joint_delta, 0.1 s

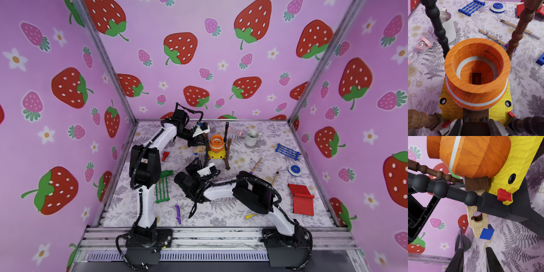R joints 68 129 80 19 74 97, 340 92 119, 98 -15 -14, -18 -36 -92, 22. L joints -15 121 105 -51 51 62, 426 56 172, 3 -81 -58, -100 -3 0, 25. Camera -124 55 882, 64 0 -77, 0 -100 -1

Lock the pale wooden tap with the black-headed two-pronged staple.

R500500500500500500501 L498499492510499499475
